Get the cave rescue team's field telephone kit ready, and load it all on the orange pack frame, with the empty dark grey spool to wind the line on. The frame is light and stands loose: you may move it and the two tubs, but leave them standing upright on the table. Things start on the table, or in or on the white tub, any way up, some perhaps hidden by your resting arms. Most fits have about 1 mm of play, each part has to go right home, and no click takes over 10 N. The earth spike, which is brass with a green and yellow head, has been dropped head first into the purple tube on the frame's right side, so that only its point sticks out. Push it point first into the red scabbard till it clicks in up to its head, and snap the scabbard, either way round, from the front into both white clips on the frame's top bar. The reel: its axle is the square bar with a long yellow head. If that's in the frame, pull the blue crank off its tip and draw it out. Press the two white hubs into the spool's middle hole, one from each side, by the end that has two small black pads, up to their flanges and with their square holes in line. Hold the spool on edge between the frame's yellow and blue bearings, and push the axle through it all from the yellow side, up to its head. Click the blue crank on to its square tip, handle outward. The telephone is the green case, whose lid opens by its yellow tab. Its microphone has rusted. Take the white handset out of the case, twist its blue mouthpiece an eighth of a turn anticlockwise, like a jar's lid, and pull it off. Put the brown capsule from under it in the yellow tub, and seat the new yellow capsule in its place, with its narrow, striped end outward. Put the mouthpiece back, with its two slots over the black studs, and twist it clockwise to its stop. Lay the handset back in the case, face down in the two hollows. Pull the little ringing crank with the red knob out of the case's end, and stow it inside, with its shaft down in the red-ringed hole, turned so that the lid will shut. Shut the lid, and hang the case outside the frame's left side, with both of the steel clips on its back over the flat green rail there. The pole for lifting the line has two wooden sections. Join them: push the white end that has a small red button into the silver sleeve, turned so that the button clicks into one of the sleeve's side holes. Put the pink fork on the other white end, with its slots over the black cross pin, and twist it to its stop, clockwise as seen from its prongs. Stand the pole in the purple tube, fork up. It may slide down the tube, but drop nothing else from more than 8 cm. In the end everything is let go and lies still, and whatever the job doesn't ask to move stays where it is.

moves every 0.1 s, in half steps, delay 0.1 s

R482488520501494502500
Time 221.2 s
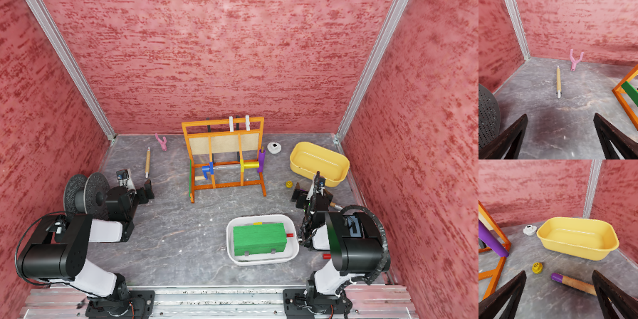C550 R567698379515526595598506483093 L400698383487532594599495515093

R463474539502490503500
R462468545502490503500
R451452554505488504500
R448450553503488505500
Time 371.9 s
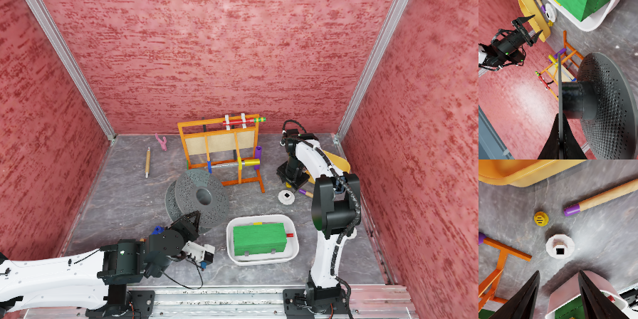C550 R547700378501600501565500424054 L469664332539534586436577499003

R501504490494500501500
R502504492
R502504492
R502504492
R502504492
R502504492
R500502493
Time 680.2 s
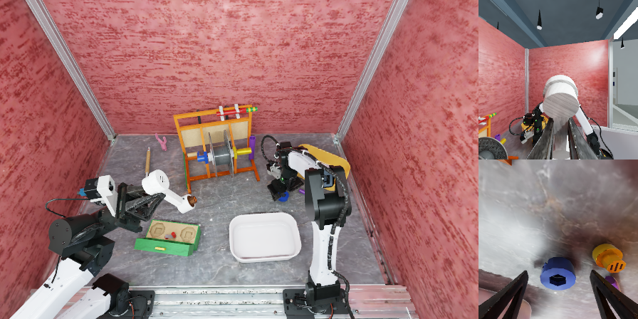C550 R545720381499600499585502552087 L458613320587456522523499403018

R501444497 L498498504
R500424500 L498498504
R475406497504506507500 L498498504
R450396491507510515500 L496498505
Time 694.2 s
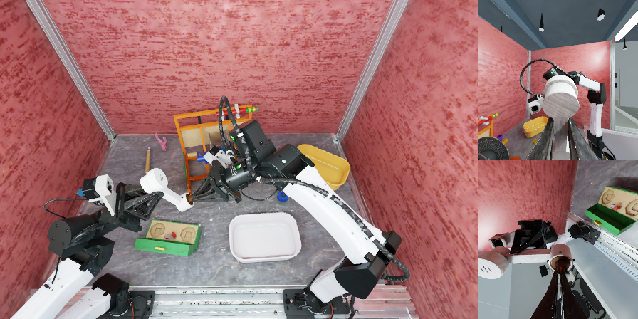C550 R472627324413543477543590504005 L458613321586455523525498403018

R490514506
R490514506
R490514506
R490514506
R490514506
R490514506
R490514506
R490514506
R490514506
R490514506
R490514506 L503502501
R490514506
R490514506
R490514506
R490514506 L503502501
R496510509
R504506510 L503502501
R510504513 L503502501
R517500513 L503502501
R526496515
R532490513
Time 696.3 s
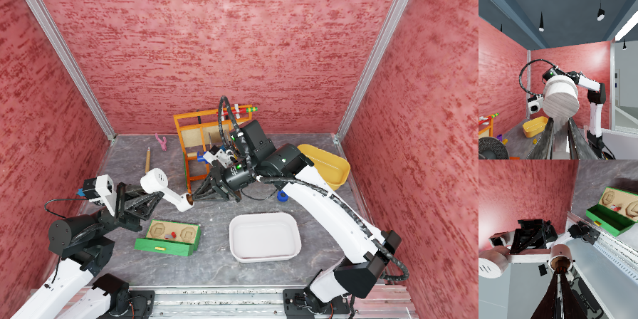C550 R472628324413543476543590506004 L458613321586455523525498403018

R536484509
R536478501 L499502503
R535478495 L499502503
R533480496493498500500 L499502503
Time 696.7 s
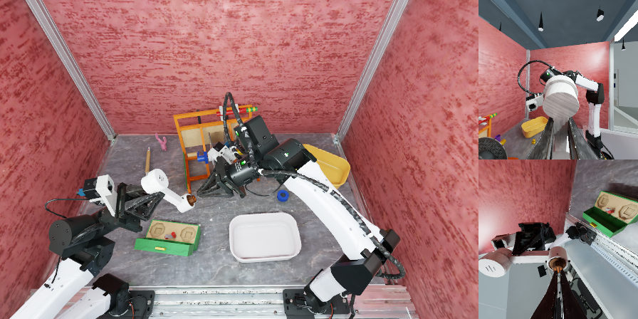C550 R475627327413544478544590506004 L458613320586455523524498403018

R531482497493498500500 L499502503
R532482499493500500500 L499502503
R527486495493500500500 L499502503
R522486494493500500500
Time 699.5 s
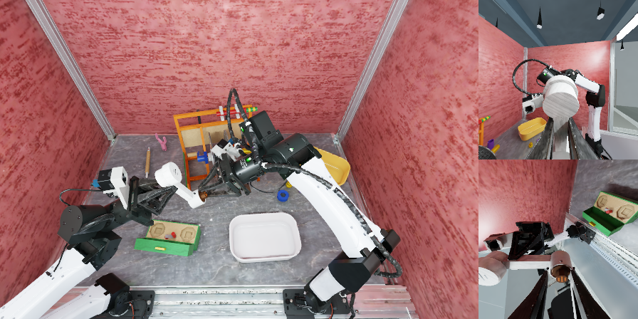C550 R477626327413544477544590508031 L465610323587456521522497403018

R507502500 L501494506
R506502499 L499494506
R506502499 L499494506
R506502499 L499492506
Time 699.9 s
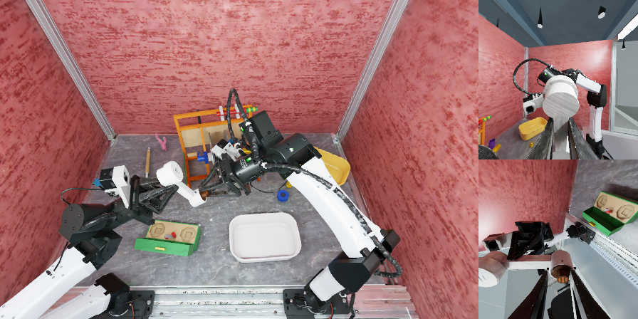C550 R477626327413544477544590508031 L466610323587457522523497403018

R506502499 L499492506
R506502499 L499492506
R504502500 L499494506
R504500500 L499494506
R504500500 L499494503
R504500500 L499494503
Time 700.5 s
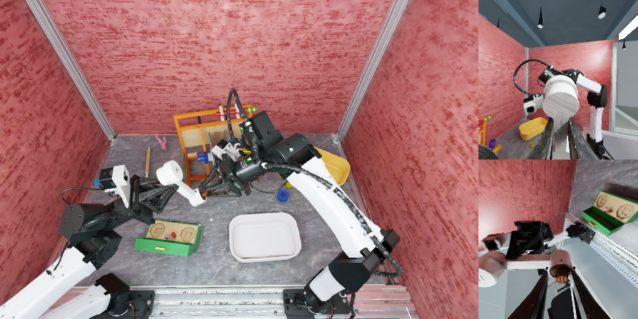C550 R477626327414544476544590508031 L466610323587457522523497403018

R504500500 L499496503
L499496503
R504500500 L499496503
L499496503
R504500500 L499496503
L499496503
L498496501
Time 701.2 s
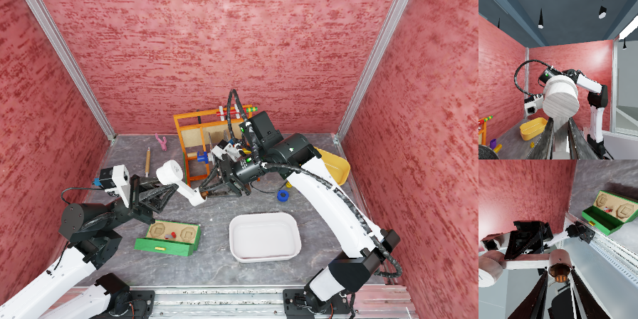C550 R478626327414545476544589508031 L466610324587457523524497403018

L499496498
L499496498
L499496498
L499496498
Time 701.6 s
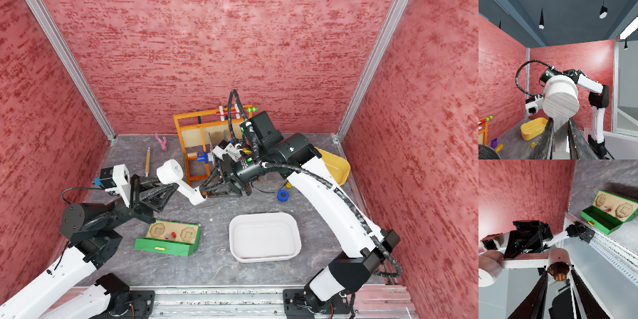C550 R478626327414545476545589507031 L466610324587456524525497403018

R500498500501500502475 L499496498
R500498500501500502475 L498496497
R500498500501500502487 L498496497
R499498498501500502491 L500498496
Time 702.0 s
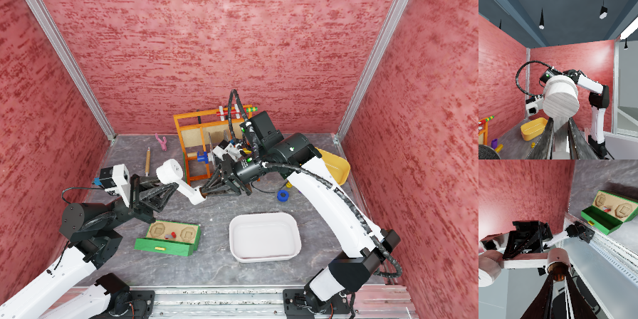C550 R478626327414545476545589507016 L466609324587456524525497403018

R499498498501500502491 L501498497
R499498498501500502491 L499498498
L499498498
L500498496
L500498496
L501498497
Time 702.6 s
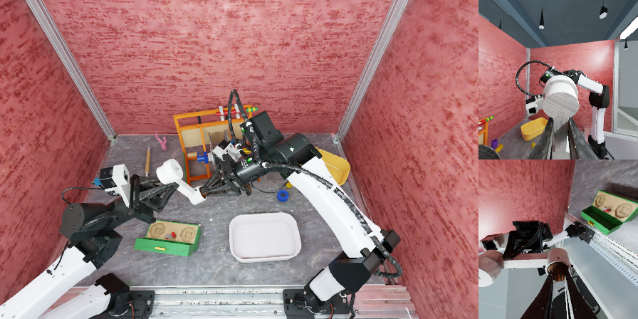C550 R478626327414545477545589507016 L466609324587456524525497403018

L500498496
L498498497
L499498498
L500498496
L500498496
L500498496
L500498496
L500498496
R508494502
R515492505
R522490505
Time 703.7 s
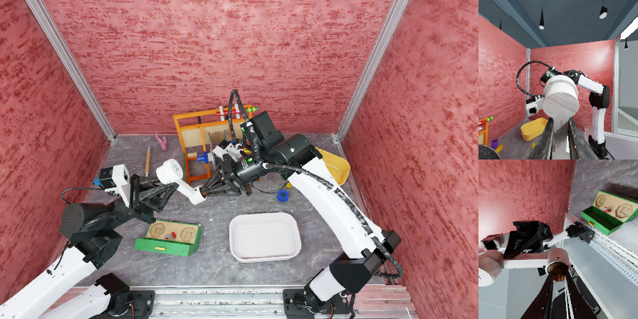C550 R478626327414545477544589507016 L466609324587456524525497403018

R528486507
R533484508
R532486506
R525490503
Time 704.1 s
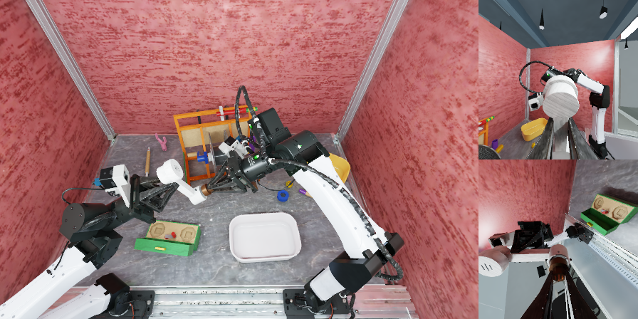C550 R482624329413544479544590508016 L466609324587456524525497403018

R516496500494494499490
R513496499493494500490
R513494499493494500490
R516490500494496501490
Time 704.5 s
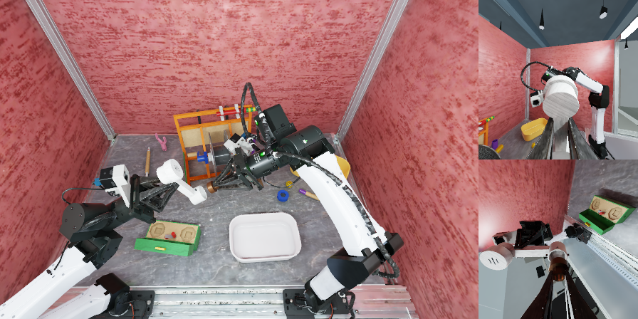C550 R485623330413545479545589508016 L466609324587456524525497403018

R518490498496496500490
R515492498494496501490
R510494496494494501490
R504498495493494500490
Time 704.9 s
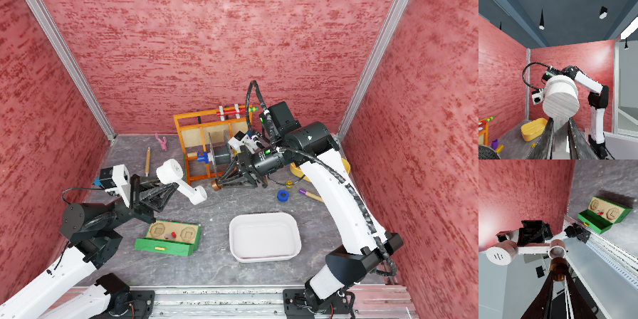C550 R488622330413545480545589509016 L466609324587456524525497403018

R501498497493496500490
R501498497494496501490
R501496497494496501490
R501496497494496501490
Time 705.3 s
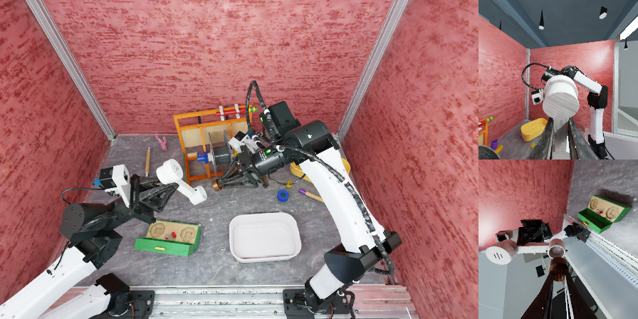C550 R488622330414546479545589509016 L466609324587456524525497403018

R501496497494496501490
R499496498494496501490
R499498498494498501490
R502516534494508494490
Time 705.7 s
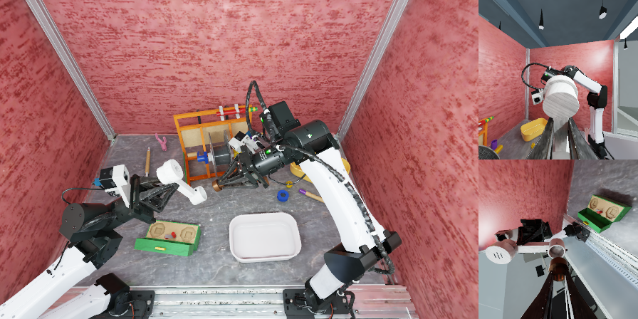C550 R488622330414546479545589509016 L466609324587456523525497403018

R507536569494516487490
R519562611495530480490
R525580640495538473490
R539588647497542469490
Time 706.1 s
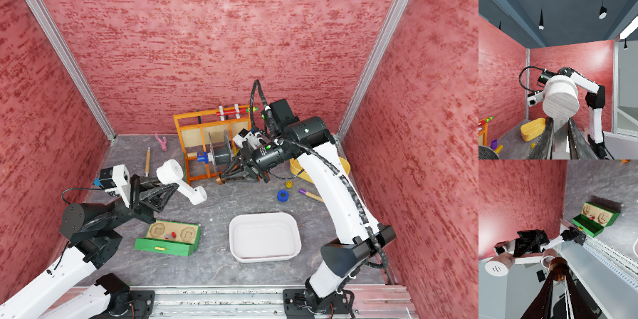C550 R490627339415550486550586503016 L466609324587456523525497403018

R548594647495542465490
R557598643495542465490
R567596640495542465490
R577592633498542466490
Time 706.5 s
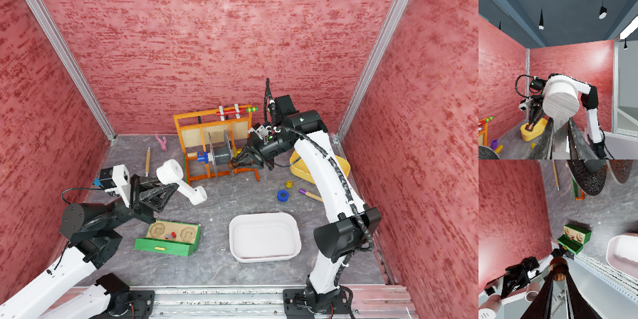C550 R497641361422563502562578488016 L466609324587456523525497403018

R586592628496542467490
R593592621495542465490
R600594617495542465490
R607594610495542465490
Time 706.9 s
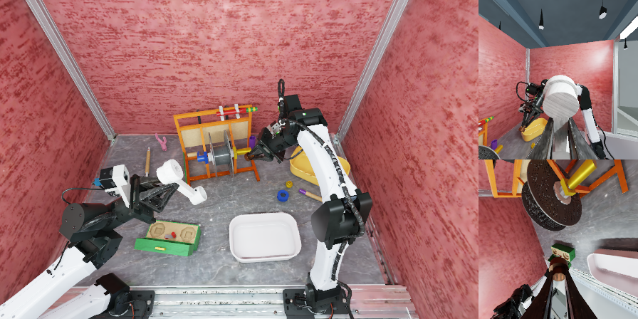C550 R510655380435574515569567473016 L466609324587456523525497403018

R614590606495544465490
R622590596494544466490
R626592591492544467490
R633592583492542467490
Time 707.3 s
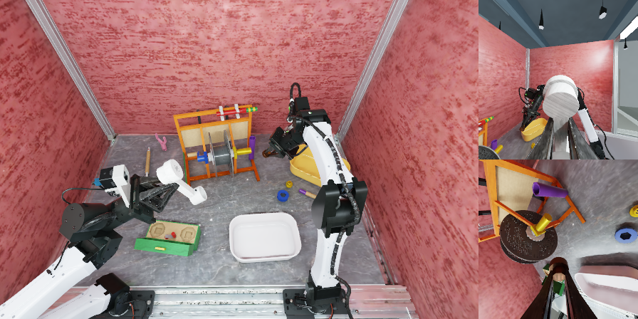C550 R527669395451584525571554455016 L466609324587456523525497403018

R638592575491542466490
R644588567492542465490
R646586558492542465490
R650584549491542466490
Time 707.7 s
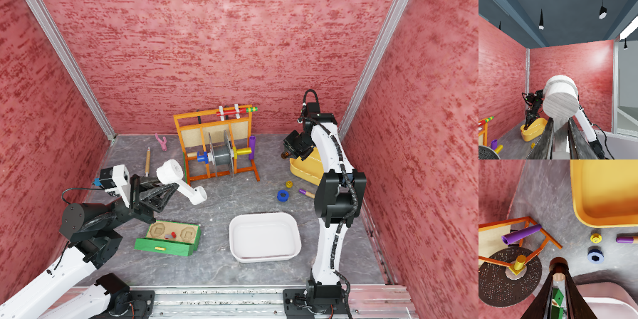C550 R547683405470591528567541438016 L466609324587456523525497403018

R654588541489542467490
R654588530489542467490
R655584523489542467490
R629578512491534470490
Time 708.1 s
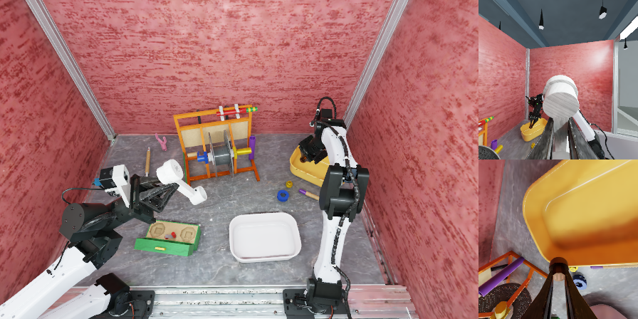C550 R569696410489595528558529424016 L466609324587456523525497403018

R605578506490528476490
R566582500491518482490
R539588495490512487490
R523572491490508492490
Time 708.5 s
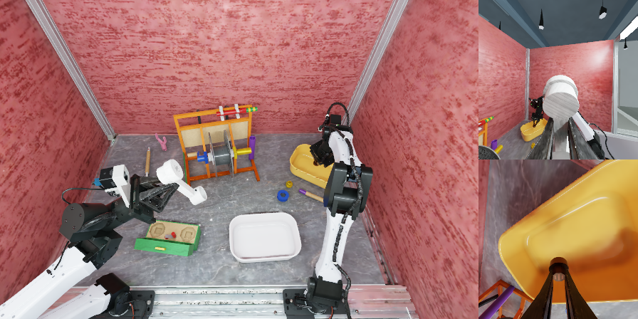C550 R583705412501596528551523417016 L466609324587456523525497403018

R518548496491506494490
R515530498494504494490
R516524495494504494490
R514524492492504495490
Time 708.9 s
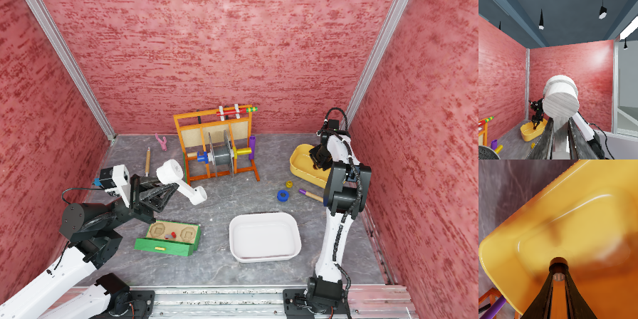C550 R584710412503596528550523416016 L466609324587456523525497403018

R513526487491504496490
R512526485489504497490
R512526485488504496490
R512526485488504496490
R512526485489504497490
R512526485489504497490
R512526485489504497490
R512526485489504497490
R512532485489504497490
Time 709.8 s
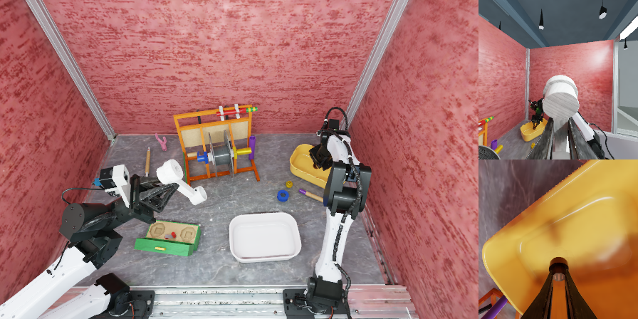C550 R584710413503596528550523417016 L466609324587456523525497403018

R512536485491504496490
R511532487491504496490
R508528490493502497490
R507528496
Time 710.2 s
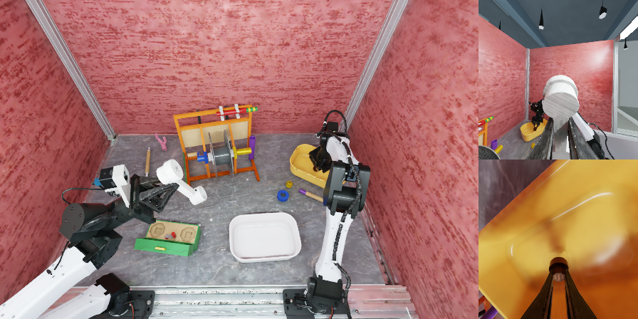C550 R584713412504597525550520416016 L466609324587456523525497403018

R507528496
R506526494
R506520494
R507514496
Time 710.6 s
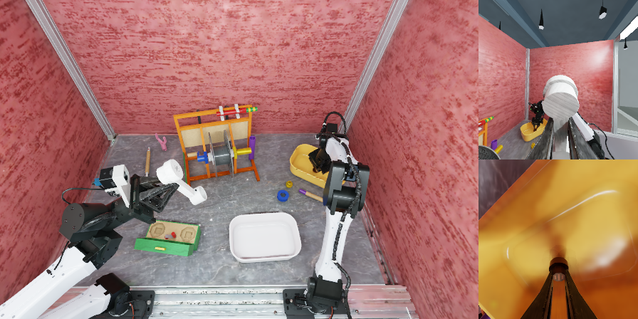C550 R584715412504597525549520415016 L466609324587456523525497403018

R506514494
R506514494
R506514494
R506514494
R506514494
R506514494
R506512494
R506508494
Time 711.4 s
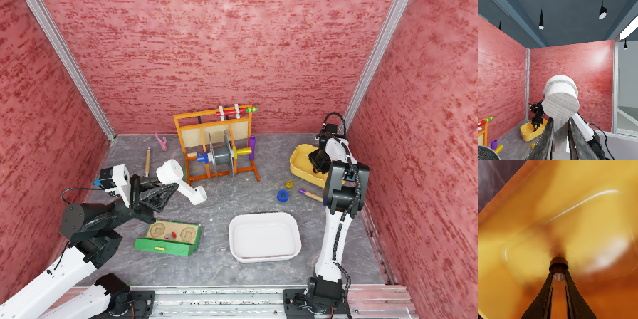C550 R585716412504597525549520415016 L466609324587456523525497403018

R504506495
R504506495
R504506495
R504506495
R504506495
R504506495
R504506495
R502506496
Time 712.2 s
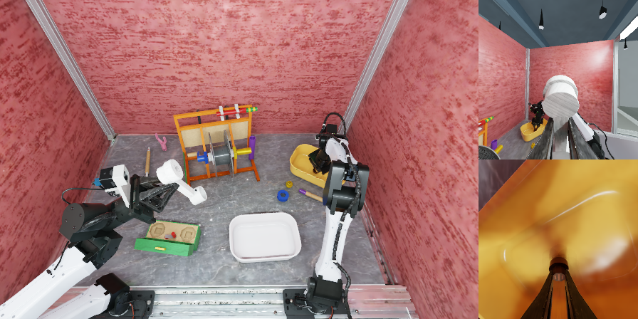C550 R585716412505597525549519415016 L466609324587456523525497403018

R501504497
hold
hold
hold
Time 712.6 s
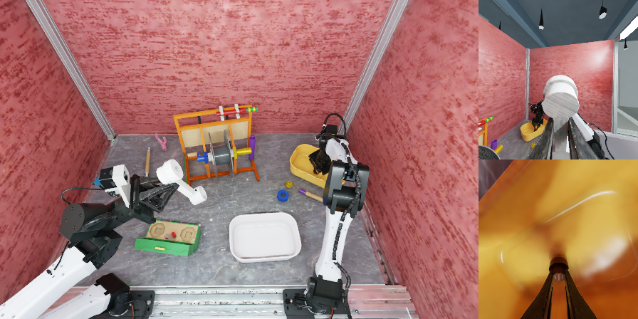C550 R585717411505597524549518415016 L466609324587456523525497403018

R499500498500500500540
R499500498500500500540
R499500498500500500530
R498498501500500500505
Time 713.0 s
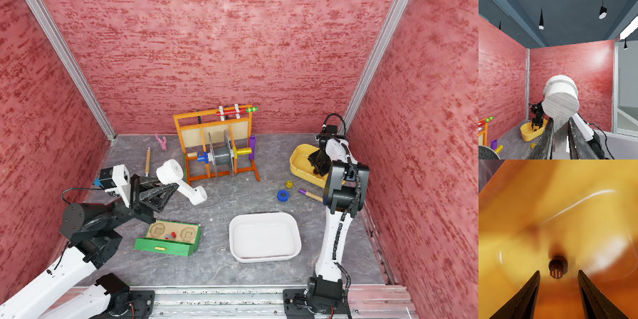C550 R585717411505597524549518415054 L466609324587456523525497403018

hold
hold
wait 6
R499482498
R498464497
